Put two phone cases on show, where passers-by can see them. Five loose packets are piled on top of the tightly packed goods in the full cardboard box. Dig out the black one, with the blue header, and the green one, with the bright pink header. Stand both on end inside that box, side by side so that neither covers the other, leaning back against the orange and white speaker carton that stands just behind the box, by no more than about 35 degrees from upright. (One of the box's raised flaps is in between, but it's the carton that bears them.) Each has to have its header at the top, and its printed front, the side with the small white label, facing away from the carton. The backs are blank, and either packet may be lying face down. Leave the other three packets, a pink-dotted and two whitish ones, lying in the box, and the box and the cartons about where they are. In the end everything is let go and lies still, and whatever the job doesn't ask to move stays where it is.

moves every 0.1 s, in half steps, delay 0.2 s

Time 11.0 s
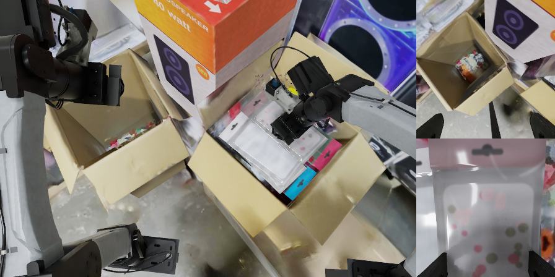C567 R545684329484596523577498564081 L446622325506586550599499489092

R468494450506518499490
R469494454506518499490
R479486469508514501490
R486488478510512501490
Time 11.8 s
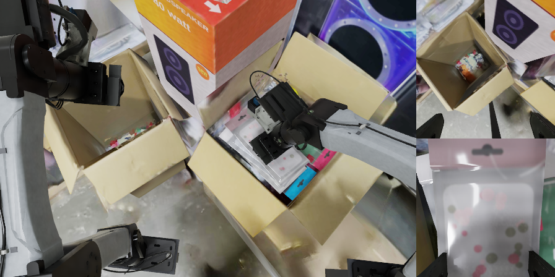C567 R535688318487596523582497557081 L446622325506586550599499489092

R499492488508506499490
R499498488506504499490
R499504488506504499490
R501504488
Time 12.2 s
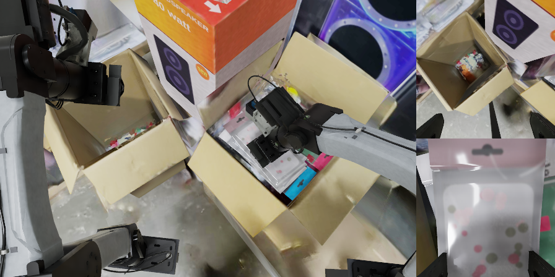C567 R534688317487596524583497556081 L446622325506586550599499489092

R504504486
R504506486
R504504486
R504504484
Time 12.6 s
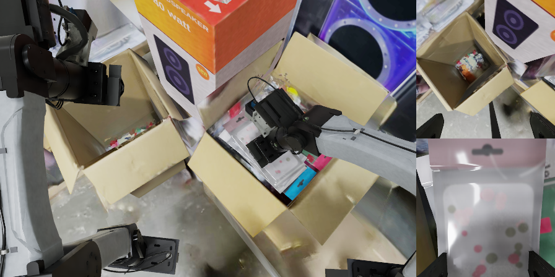C567 R533689318487596526583497556081 L446622325506586550599499489092

R504504484
R504504484
R504504484
R504504484
R504502486
R504502486
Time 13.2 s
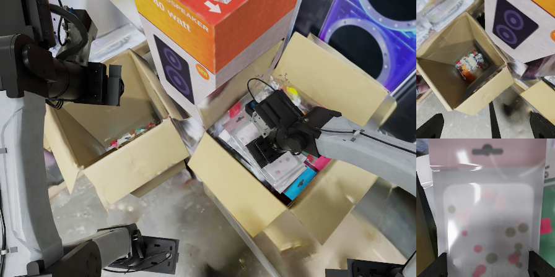C567 R533689318487595528583495555081 L446622325506586550599499489092

R503504490
R503502490
R503502490
R501502490
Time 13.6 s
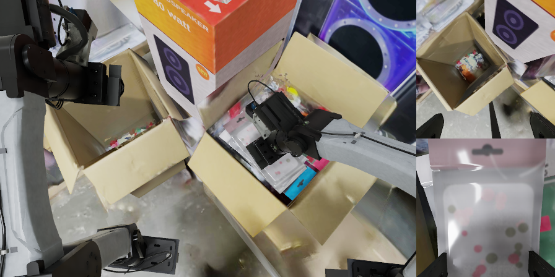C567 R534689317488595528584495554081 L446622325506586550599499489092

R501502492
R501502492
R501502492
R501502492
R501502492
R501502492
R501502494
R501502494
R500502496
R500502496
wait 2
R500502498498498500514
R500500498498498500512
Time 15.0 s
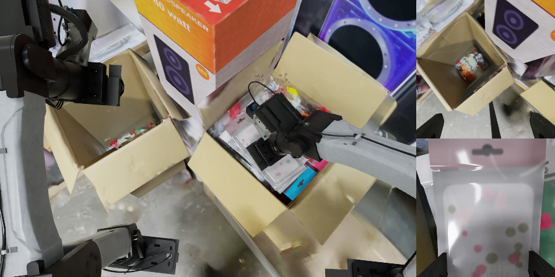C567 R534689317488595528584495554082 L446622325506586550599499489092

R500500498500498500509
R500492504
R502482504
R502472504
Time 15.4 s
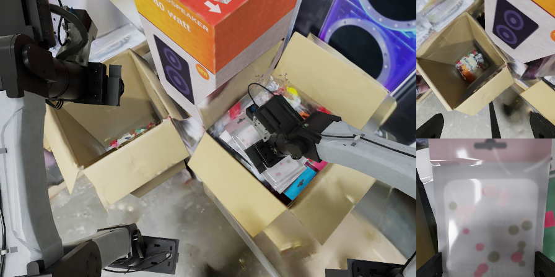C567 R534689316488596527584495555091 L446622325506586550599499489092

R509454511500498500500
R512438520500496500500
R525426543500490502500
R535420565502484502500
R555436577500482500500
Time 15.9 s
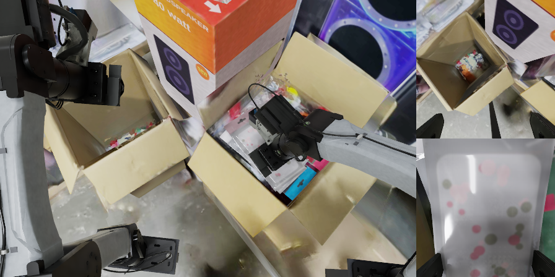C567 R538687312494598519582494556092 L446622325506586550599499489092

R561454578496476498500
R552474567495476495500
R553498565493474493500
R555510559491474493500
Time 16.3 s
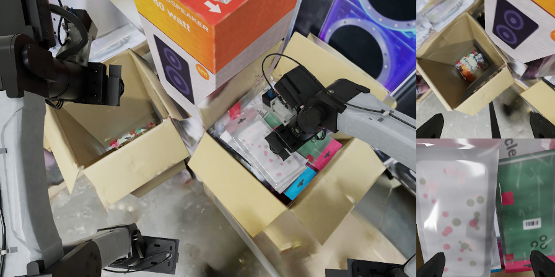C567 R551679321497599513578494562092 L446622325506586550599499489092

R544508554495478495500
R535514548498482498500
R525520543500484500500
R524524539500488500500
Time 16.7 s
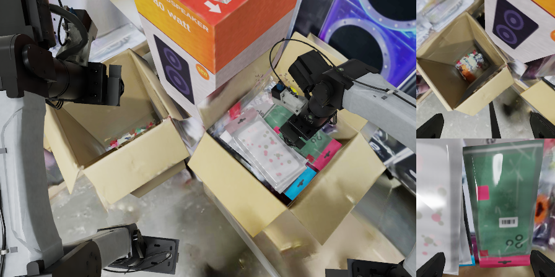C567 R557681325501600507573495568092 L446622325506586550599499489092

R518526534500492500500
R510522531502494502500
R506520531504496502500
R509522527
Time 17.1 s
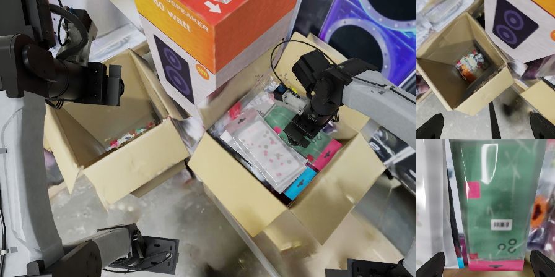C567 R560685327502600505570495572092 L446622325506586550599499489092

R511526524
R512530518
R512532516
R512528516
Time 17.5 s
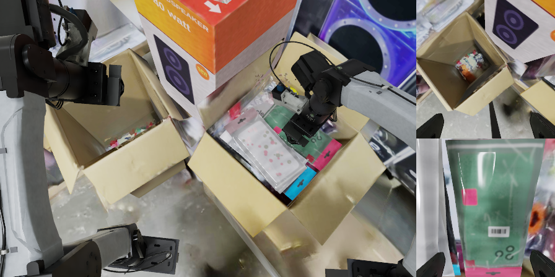C567 R560687328501600507569494572092 L446622325506586550599499489092

R512522518
R512516518
R510514517
R510514517
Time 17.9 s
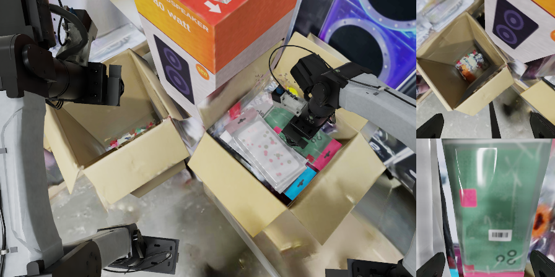C567 R560689328501600506569494572092 L446622325506586550599499489092

R510514517
R510514517
R510514517
R508510515
R503504512
R497496510
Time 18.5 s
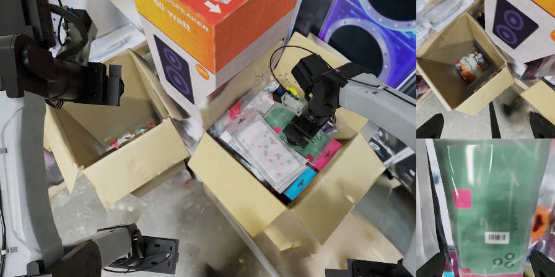C567 R562691328502600505569495572092 L446622325506586550599499489092

R495494509
R495494509
R497494510
R495494509
R495494509
R497494510
R497494510
R495494509
R497494510
R495494509
R497494510
R497494510
R497494510
R495494509
R497494510
R497498510
R497504508
R497512506
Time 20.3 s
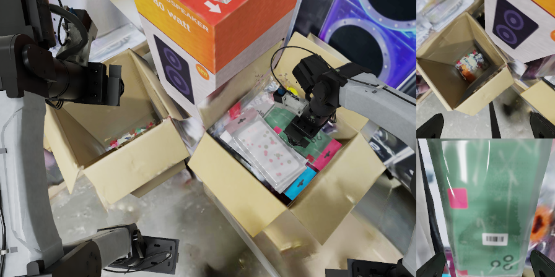C567 R562691329502600505569495572092 L446622325506586550599499489092

R500520502
R502522496
R503524492
R503522494
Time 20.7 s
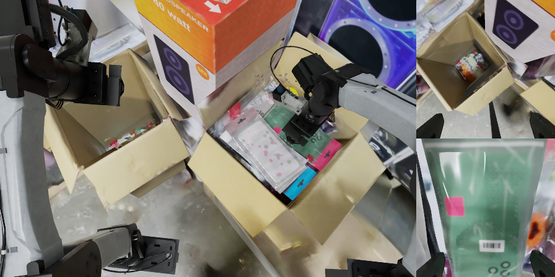C567 R561693330501600507569494572092 L446622325506586550599499489092

R503522494
R503518494
R503518494
R503518494
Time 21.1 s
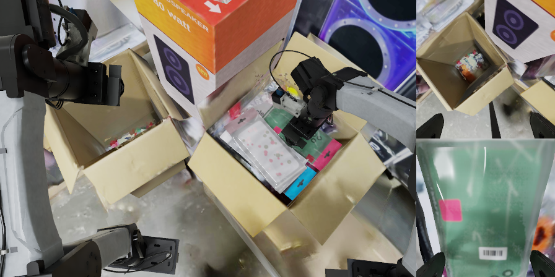C567 R561695330501600507569494572092 L446622325506586550599499489092

R503516494
R505512493
R503508494
R502506496
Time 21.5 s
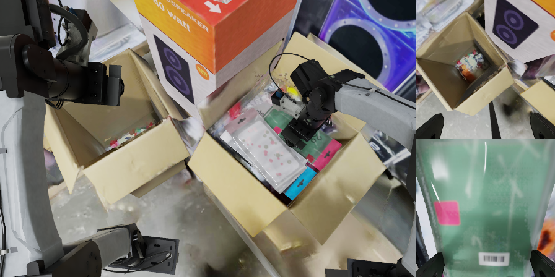C567 R561697330501600507569494572092 L446622325506586550599499489092

R502506496
R502506496
R502504496
R502506496
R502506496
R502504496
R502504496
R502504496
R502506496
R502506496
R502504496
R500504496
R500504496
R500504496
R500504496
R500504496
R500504496
R500504496
R500504496
R500504496
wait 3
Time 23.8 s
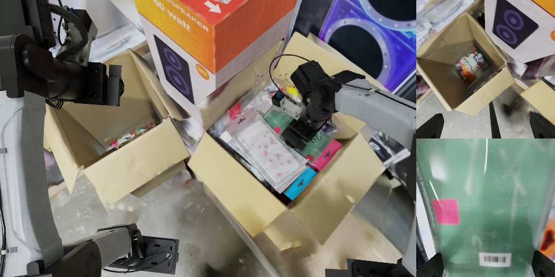C567 R562697330501600506569495572092 L446622325506586550599499489092

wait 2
R500502500
hold
R500504500
hold
R500504500
R500504500500500500476
R500504500500500500476
R500504498498500500487
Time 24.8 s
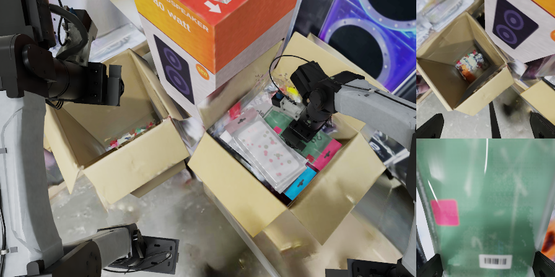C567 R562698330501600507569494572081 L446622325506586550599499489092

R500502496498500500487
R500488498498500500487
R500476498
R500450500
R498426504
R492408515508498503490
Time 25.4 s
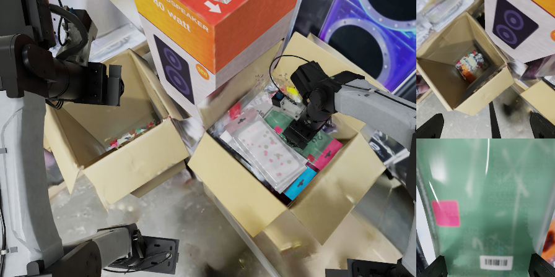C567 R562696328502600503569496572081 L446622325506586550599499489092

R485396520511494505490
R479400522513486506490
R473404521513476508490
R470420519513464508490
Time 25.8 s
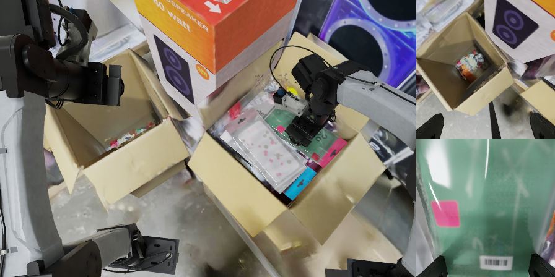C567 R562688328503600501567497574081 L446622325506586550599499489092

R466436514513456508490
R461452507511448507490
R455462503509444505490
R451468502507440505490
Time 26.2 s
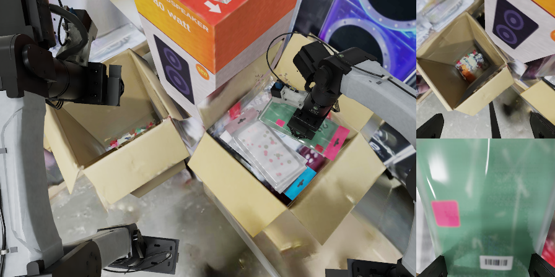C567 R560683331500600504552497585081 L446622325506586550599499489092

R452474500506440503490
R454482499504440502490
R454484499504440502490
R454482501503440504490
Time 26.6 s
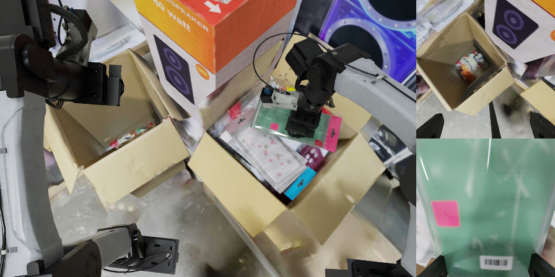C567 R555682331498600504530497595081 L446622325506586550599499489092

R454482501503440504490
R452482500503440504490
R452482498503440504490
R452482496503440504490
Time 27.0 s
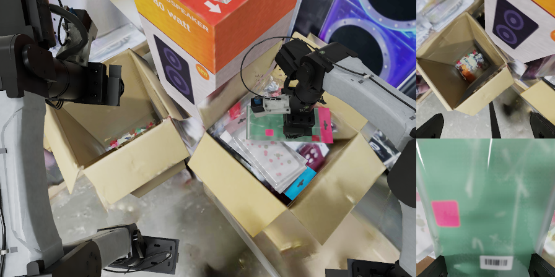C567 R549682332496600502499498600081 L446622325506586550599499489092

R452482496503440504490
R452482496505440505490
R452484496505440505490
R454484495503440504490
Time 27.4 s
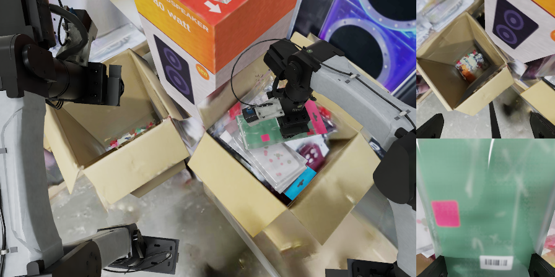C567 R544682333495600501475498597081 L446622325506586550599499489092

R456484497503440504490
R460490497503444504490
R460496495503448504490
R466502494502460502490
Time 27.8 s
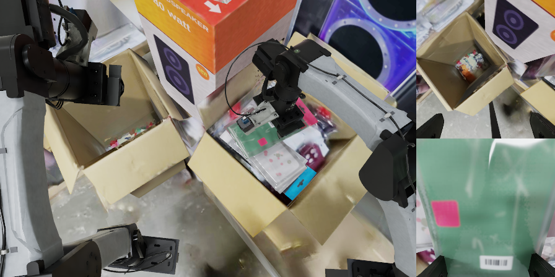C567 R539682333494600500450497586081 L446622325506586550599499489092

R473504493502470502490
R477504493502478502490
R480496496504484502490
R482500496502488502490
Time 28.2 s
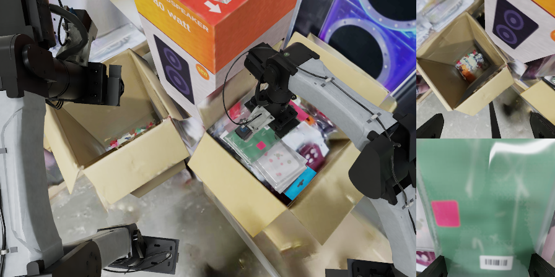C567 R536685333494600498437498577081 L446622325506586550599499489092

R482506496502492502490
R482508496502494502490
R485508492
R487508488
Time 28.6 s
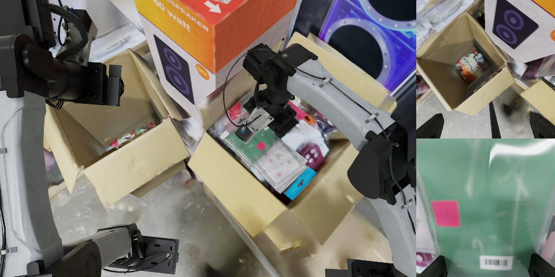C567 R535686334493600499435496576081 L446622325506586550599499489092

R489506489
R489506489
R490506487
R490506487
R490506487
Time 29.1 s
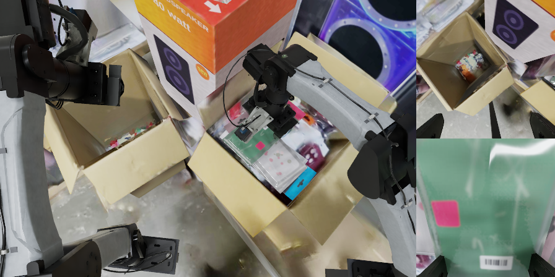C567 R535686334493600499435496576081 L446622325506586550599499489092

R490506487
R490504487
R490506487
R490502487
R488498486
R488494486
R488486486
R485484488
R485484488
R483488490
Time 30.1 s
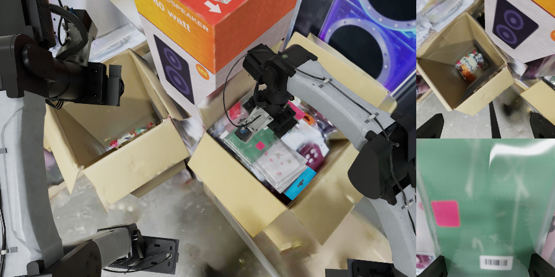C567 R535686334493600499435496576081 L446622325506586550599499489092

R483490490
R483494490
R483498490
R485502490
R485504488
R486504486
R486502486
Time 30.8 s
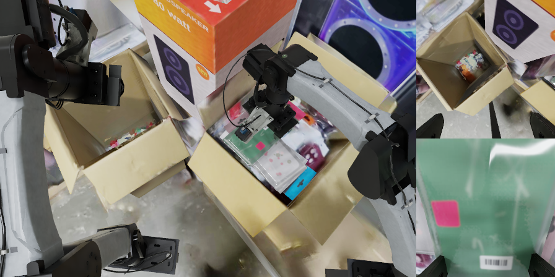C567 R535686334493600499435496575081 L446622325506586550599499489092

R488502486
R486502486
R488502486
R488502486
R488502486
R488502486
R488502486
R488500486500496500514
R488500486500496500512
